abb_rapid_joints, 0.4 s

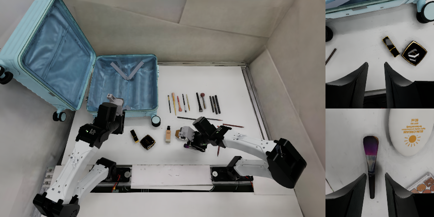R joints 44 69 30 -26 -13 -27, 145 -135 34, 13 44 -89, 96 -26 1, 33. L joints -21 45 49 -53 -7 -8, 198 249 188, 65 -11 -75, -17 -98 0, 28. Camera -168 40 965, 51 0 -86, -1 -100 0
T_ROB_R: MoveAbsJ [44.4,68.9,29.7,-26.3,-12.6,-27.5], vmax, fine, tool0;
T_ROB_R: g_MoveTo 32.6;
T_ROB_L: MoveAbsJ [-21.2,44.7,49.2,-53.2,-7.1,-8.3], vmax, fine, tool0;
T_ROB_L: g_MoveTo 27.8;

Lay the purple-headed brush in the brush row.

T_ROB_R: MoveAbsJ [44.2,70.0,26.9,-25.5,-12.2,-26.8], vmax, fine, tool0;
T_ROB_R: g_MoveTo 32.8;
T_ROB_L: g_MoveTo 28.5;
